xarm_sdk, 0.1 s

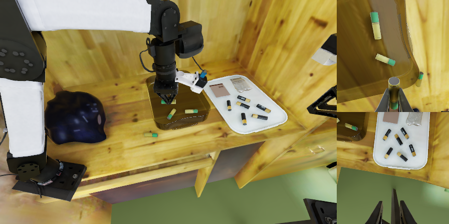R 177 -269 197, 43 25 -87, 50 -87 0, 26. L 258 77 108, 0 1 -100, -100 -8 0, 13. Camera -77 -5 439, 64 17 -75, 17 -98 -7
right.set_servo_cartesian([176.6, -269.3, 196.5, -179.9, -29.5, 30.0])
right.set_gripper_position(234)
left.set_servo_cartesian([257.9, 76.8, 107.6, -179.9, 0.3, -85.3])
left.set_gripper_position(120)

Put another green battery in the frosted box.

right.set_gripper_position(238)
left.set_servo_cartesian([299.1, 88.6, 102.0, -179.8, -0.2, -83.6])
left.set_gripper_position(0)
